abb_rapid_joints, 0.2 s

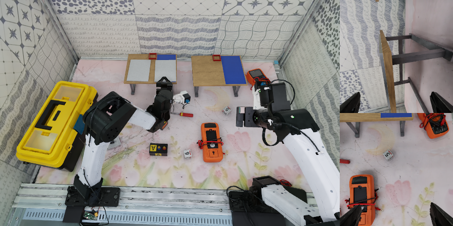R joints 11 56 56 -55 7 8, 257 -274 215, 57 0 -82, 1 -100 1, 92. L joints -40 124 60 50 -41 84, 473 55 103, 98 3 -22, -22 4 -98, 93. Camera -143 -3 863, 53 3 -85, 3 -100 -2
T_ROB_R: MoveAbsJ [11.4,55.6,55.9,-55.0,6.5,8.4], vmax, fine, tool0;
T_ROB_R: g_MoveTo 92.1;
T_ROB_L: MoveAbsJ [-40.0,124.0,60.2,49.6,-40.7,84.3], vmax, fine, tool0;
T_ROB_L: g_MoveTo 92.6;

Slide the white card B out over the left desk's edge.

T_ROB_R: g_MoveTo 92.4;
T_ROB_L: MoveAbsJ [-36.3,131.1,68.3,53.9,-36.7,85.4], vmax, fine, tool0;
